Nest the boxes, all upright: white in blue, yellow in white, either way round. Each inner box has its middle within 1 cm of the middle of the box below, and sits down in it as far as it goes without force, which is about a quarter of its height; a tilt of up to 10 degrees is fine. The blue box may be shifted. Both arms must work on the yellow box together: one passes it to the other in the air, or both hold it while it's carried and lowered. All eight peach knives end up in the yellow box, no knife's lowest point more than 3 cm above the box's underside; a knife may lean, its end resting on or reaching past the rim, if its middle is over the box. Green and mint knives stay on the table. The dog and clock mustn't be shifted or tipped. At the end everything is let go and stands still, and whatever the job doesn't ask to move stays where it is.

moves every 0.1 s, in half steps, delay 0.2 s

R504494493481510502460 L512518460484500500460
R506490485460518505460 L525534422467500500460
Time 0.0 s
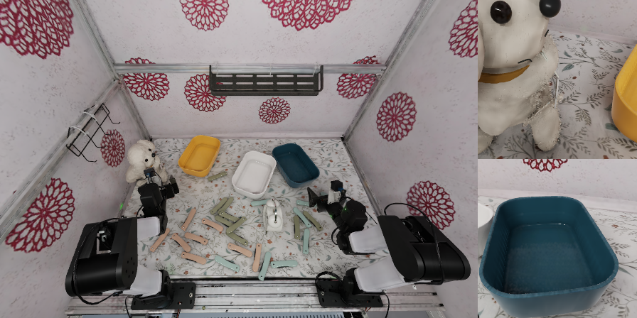C550 R585669357480517596598498521092 L419670366473531591596497529092

R495448486453530507467 L543520391456504504473
R486434490448540510487 L555504382449508506494
R461472484434548511493 L557504390434514509500
R446508477426554509500 L556518394417518511500
R421536471427554503500 L553520408405524512500
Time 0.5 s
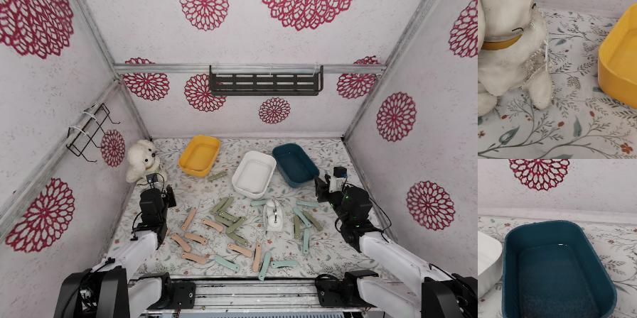C550 R579650358487523596599503513041 L427667352476542588597502525047

R411540468435554497500 L553520408399530511500
R404530471444556493500 L550516405395536508500
R404512473453558489500 L554514402394542503500
R405496477462560487500 L558506403400546499500
R409490476467558484500 L562496404405548494500
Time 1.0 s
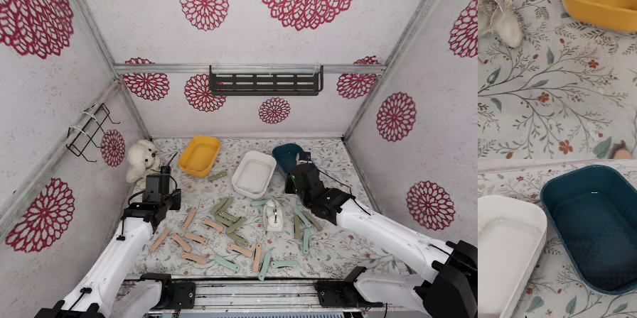C550 R554649357499556583600508495040 L437663343485574566599514507047

R418490480473552483500 L556488423420542491500
R428490485479546483500 L547482441434536490500
R453490491487536487500 L534486455453526491500
R468490494494526490500 L525488465467520492500
R505496489495518486500 L516494469477514494500
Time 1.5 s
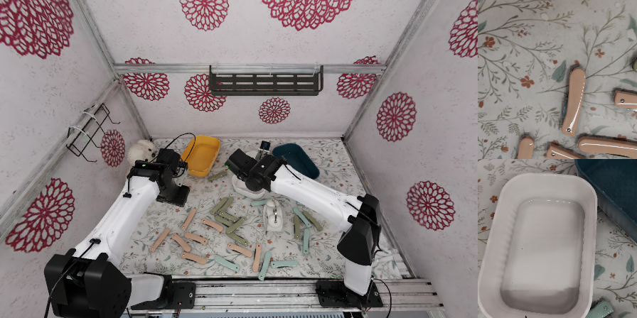C550 R522646359518571569595505470040 L447660335499597525597507476047

R521496489497512485500 L512494476484510496500
R528500488499508485500 L509496481490506498500
R523500491501506486500 L506496483492504498500
R518500494503504488500 L507494487494504499500
R517500496501504488500 L507494487494504499500
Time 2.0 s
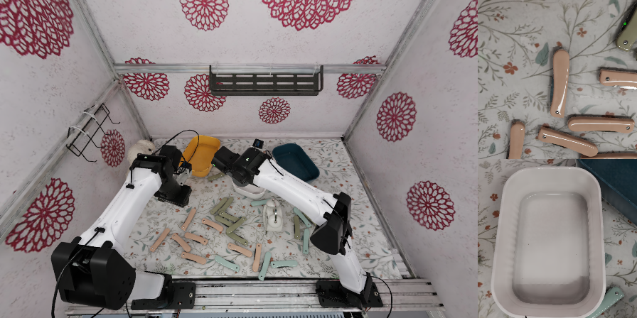C550 R516645359524573564592504461040 L449659332503599513595501469047

R514500495500502490500 L504494491
R509502496500502492500 L503498495
hold
hold
R497502503
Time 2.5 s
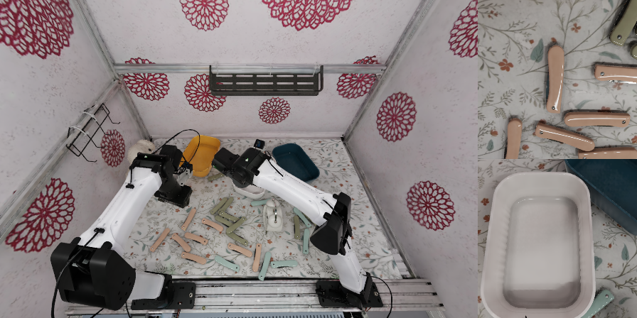C550 R518644358528572564592501460040 L450658331504599511595500467047

R497498503
R497496503
R500496502
hold
hold
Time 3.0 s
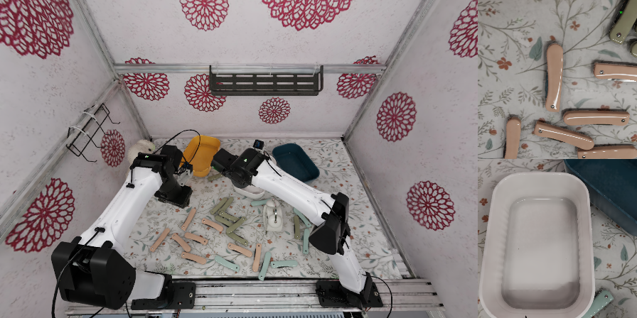C550 R517645358529571564591500460040 L450658331504599510594500467047

hold
R493518521496492518500 L502522519517502496500
R485536544492482533500 L503546538535504490500
R517560560484480539500 L495590521542504487500
R544552572483482545500 L488610505546504486500
R562546577486488548500 L485618503544502488500
R563546579491490547500 L487616509544502490500
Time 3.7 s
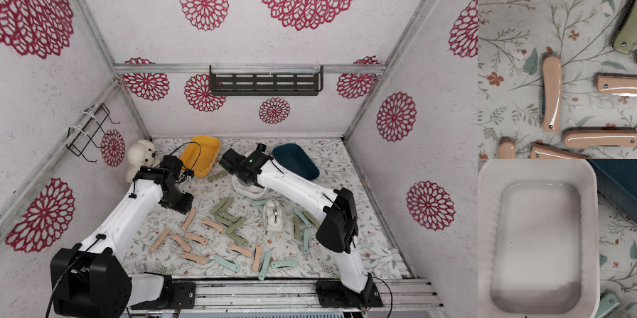C550 R522656363523578558592501461040 L450669330507598518594499465047

R545558570495490540500 L493598513532502493500
R529568560498490534500 L495584511522500495500
R500572541500490525500 L498548518517500496500
R480582524500488518500 L498532516511500496500
R471580511499488512500 L497516512509500498500
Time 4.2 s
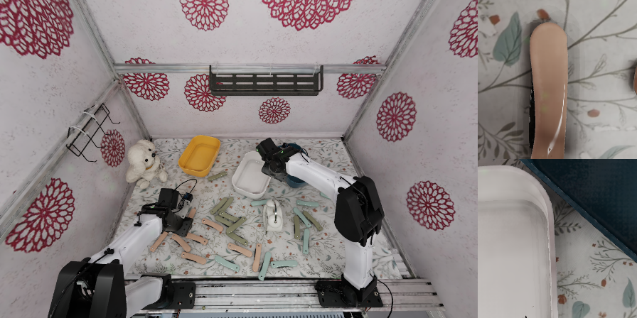C550 R542670376513586549589512456040 L448692323511595528594499465047

R473582502496490509500 L496510507506500499500
R477560501496492507500 L496508501
R477538501500492508500 L497510497
R479518501502492509500 L495510495
R482512498501492506500 L496510493
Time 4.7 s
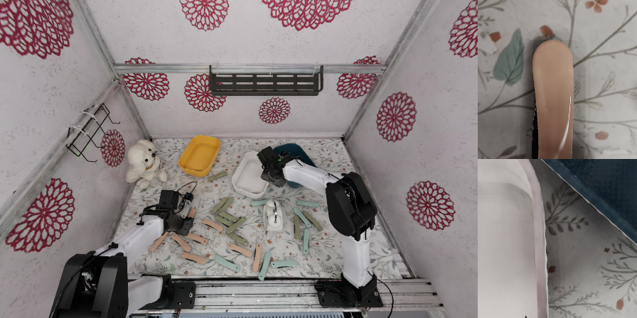C550 R542686378509588546589514457040 L448695326512594532593500464047

R482508498501492506500 L498508493
R482508496499492506500 L499504498
R482508496499492506500
R484508496499492506500
R487508495499494504500
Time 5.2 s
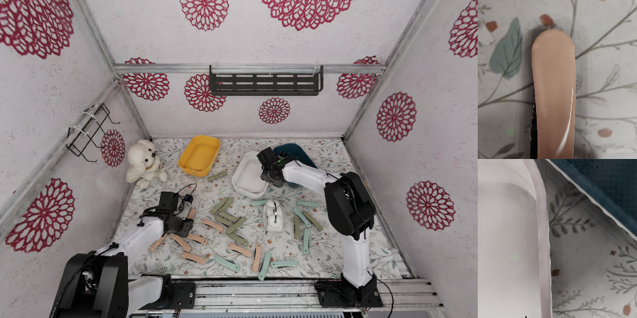C550 R541686378508588547589515457040 L448696325512594532593500465047

R491506496
R494502499
hold
hold
hold
